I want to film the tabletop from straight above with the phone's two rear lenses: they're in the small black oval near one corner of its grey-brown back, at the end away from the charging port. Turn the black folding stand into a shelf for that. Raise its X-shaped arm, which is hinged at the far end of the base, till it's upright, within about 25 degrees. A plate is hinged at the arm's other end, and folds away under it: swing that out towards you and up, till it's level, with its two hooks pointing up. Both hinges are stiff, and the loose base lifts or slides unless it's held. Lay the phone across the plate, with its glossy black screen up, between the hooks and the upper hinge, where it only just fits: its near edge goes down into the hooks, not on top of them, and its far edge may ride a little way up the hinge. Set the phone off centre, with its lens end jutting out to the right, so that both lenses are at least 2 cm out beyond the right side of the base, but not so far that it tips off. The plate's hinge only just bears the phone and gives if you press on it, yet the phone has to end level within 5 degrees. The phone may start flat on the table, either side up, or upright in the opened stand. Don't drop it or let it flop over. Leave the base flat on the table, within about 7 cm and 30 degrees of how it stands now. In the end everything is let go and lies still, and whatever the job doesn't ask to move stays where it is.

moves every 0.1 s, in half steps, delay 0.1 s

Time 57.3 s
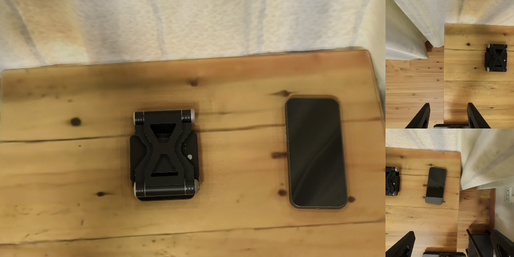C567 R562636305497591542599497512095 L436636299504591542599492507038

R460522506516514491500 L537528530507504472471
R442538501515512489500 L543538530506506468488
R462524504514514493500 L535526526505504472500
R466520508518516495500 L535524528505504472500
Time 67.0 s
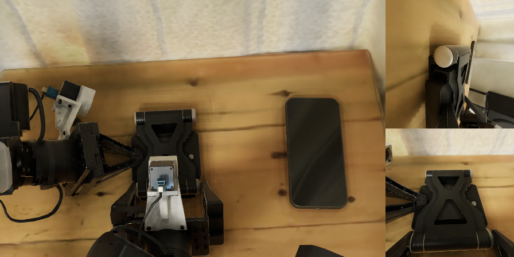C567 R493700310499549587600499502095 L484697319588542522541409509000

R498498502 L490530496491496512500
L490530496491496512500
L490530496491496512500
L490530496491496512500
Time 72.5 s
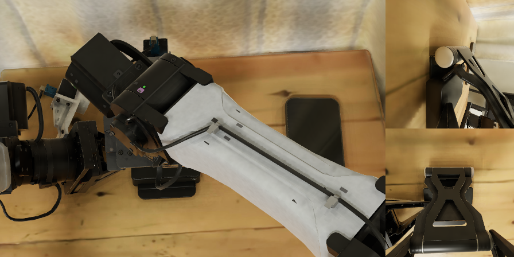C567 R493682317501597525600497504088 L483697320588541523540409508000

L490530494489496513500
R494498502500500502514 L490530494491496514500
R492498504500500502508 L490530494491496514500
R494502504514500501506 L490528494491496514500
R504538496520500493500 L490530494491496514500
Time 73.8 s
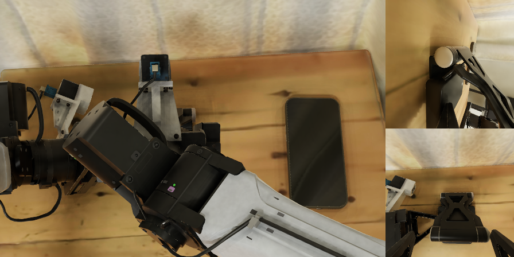C567 R490673319492574567600507504094 L483697320588541523540409508000

R516558509545506482500 L490530494491496514500
R516554509547506482500 L490530494491496514500
R516552507547506482500 L490528494491496514500
R518552503547506482500 L490530494491496514500
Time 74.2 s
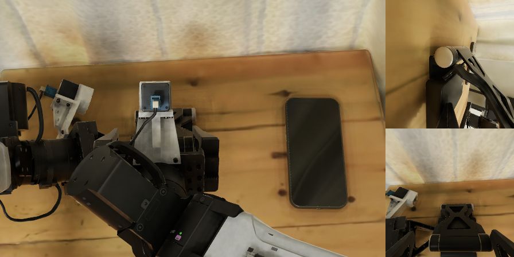C567 R490674319493555583600507504094 L483697320588541523540409508000

R518552503547506482500 L490530494491496514500
R516556503547506482500 L490530494491496514500
R516564501531506480500 L490530494491496514500
R516568499517504479500 L490528494491496514500
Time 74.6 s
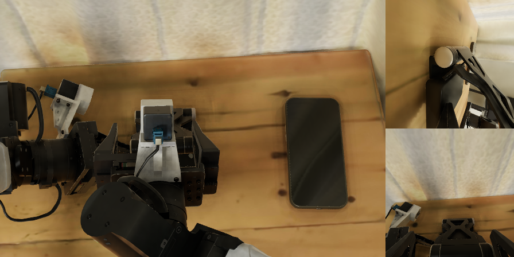C567 R490672321494529595600508504094 L483697320588541523540409508000

R518564495505504478500 L490530494491496514500
R518574491497502476500 L490530494491496514500
R521588489491502472500 L490528494491496514500
R521594487489500471500 L490530494491496514500
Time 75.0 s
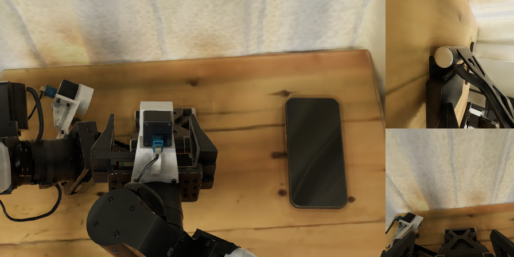C567 R490668322494523597599511503094 L483697320588541523540409508000

R519590489489500471500 L490528494491496514500
R512572491491500478500 L490530494491496514500
R506542496495500488500 L490530494491496514500
R502520498 L490528494491496514500
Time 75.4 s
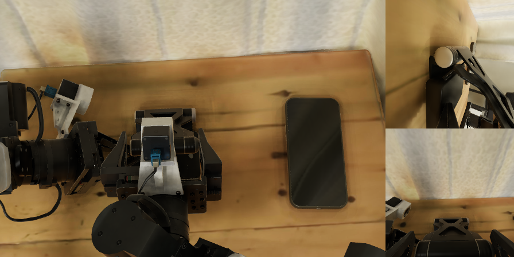C567 R492678320498526596600500503094 L483697320588541523540409508000

R500512500 L490528494491496514500
R500508500 L490530494491496514500
R498504500 L490530494491496514500
L490530494491496514500
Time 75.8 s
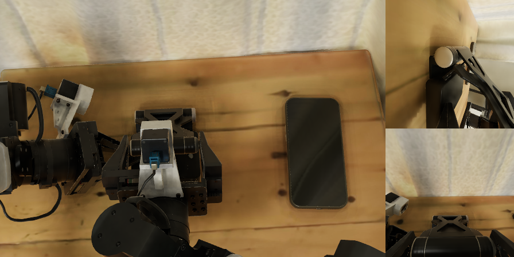C567 R493680320498527596600498502094 L483697320588541523540409508000

L490530494491496514500
L490530494491496514500
R498502494 L490530494491496514500
R499504486 L490530494491496514500
R499504488 L490530494491496514500
R500502492 L490530494491496514500
R500498496500500500494 L490528494491496514500
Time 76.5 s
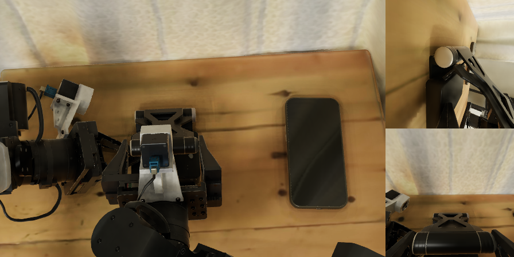C567 R492680319497527596600498503094 L483697320588541523540409508000

R500498496500498500494 L490530494491496514500
R500498496500498500488 L490530494491496514500
R496498496498498502488 L490530494491496514500
R494496498500496502488 L490530494491496514500
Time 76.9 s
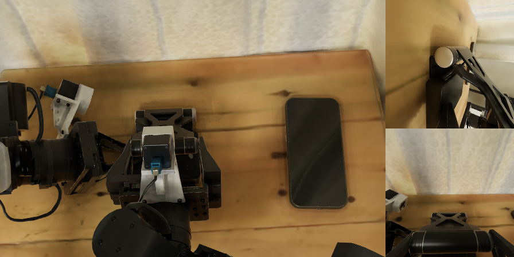C567 R493681319499527596600498502088 L483697320588541523540409508000

R494496498500496502494 L490530494491496514500
R496496498500498502494 L490530494491496514500
R496488506484498501494 L490530494491496514500
R495480514468498500504 L490530494491496514500
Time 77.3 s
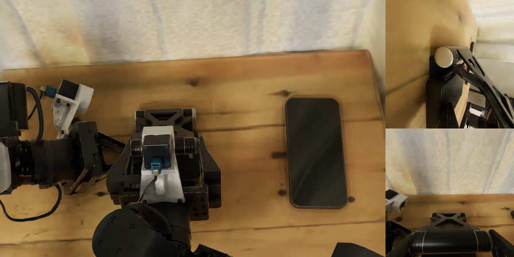C567 R493681319499528596600498502088 L483697320588541523540409508000

R495474526456498500500 L490530494491496514500
R496468536450498502500 L490530494491496514500
R494472540448500503500 L490530494491496514500
R494478544446500503500 L490530494491496514500
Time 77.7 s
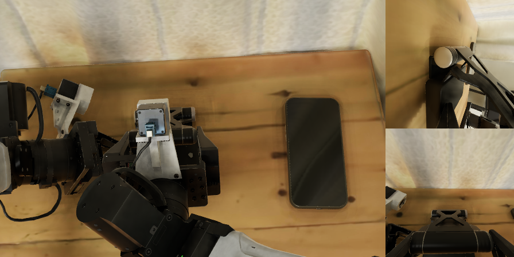C567 R493678322499547588600495504088 L483697320588541523540409508000

R496484544446500505500 L490530492489496513500
R494490544448502503500 L490530492489496513500
R494496532464502504500 L490530492489496513500
R495500530468502504500 L490530492489496513500
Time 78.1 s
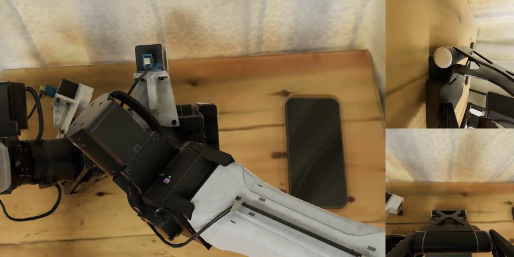C567 R492675329499571571600496505088 L483697320588541523540409508000

R497504530470504505500 L490530492489496513500
R494504534470504503500 L490530492489496513500
R495504528478502505500 L490530492489496513500
R495508526480502505500 L490530492489496513500
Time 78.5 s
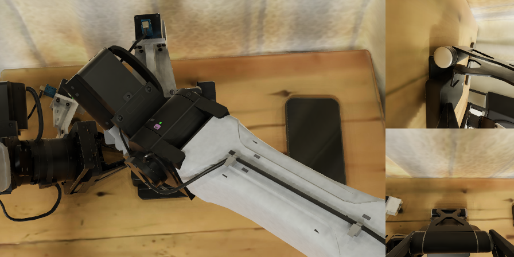C567 R492675331500579561600496505088 L483697320588541523540409508000

R495508526480502505500 L490530492489496511500
R495508530478504503500 L490530492489496511500
R494508532478504503500 L490530492489496513500
R495510528480504503500 L490530492489496513500
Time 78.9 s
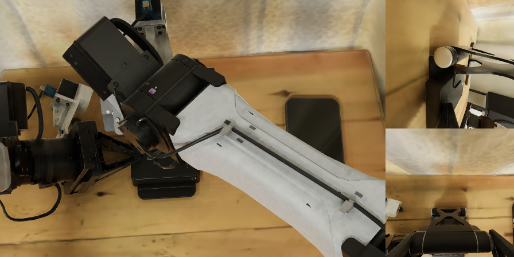C567 R492674334501586551600496505088 L483697320588541523540409508000

R497510522488504503500 L492530492489496513500
R497510518494504504500 L490530492489496513500
R497510516496504504500 L490530492489496513500
R497510516498504504500 L490530492489496511500
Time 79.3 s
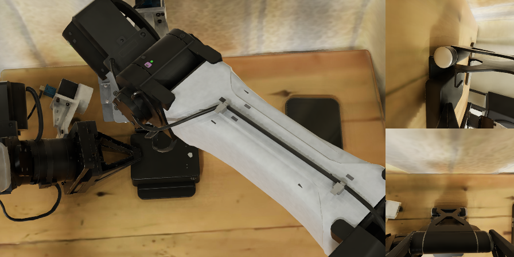C567 R492674335501588547600496505088 L483697320588541523540409508000

R495510516498504504500 L490530492489496511500
R495510516 L492530492489496513500
R495510516 L492530492489496513500
R495510514 L490530492489496513500
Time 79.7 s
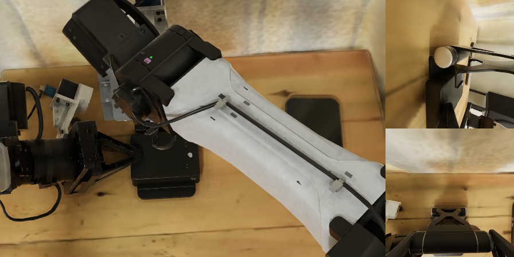C567 R492674335501589546600497505088 L483697320588541523540409508000

R495510512 L490530492489496511500
R495510512 L492530492489496511500
R495510512 L490530492489496513500
R495510512 L490530492489496513500
R495510512 L490530492489496513500
R495510512 L490530492489496511500
R495510512 L492530492489496511500
R493510512 L492530492489496513500
R495510512 L490530492489496513500
R495510512502502502514 L490530492489496511500
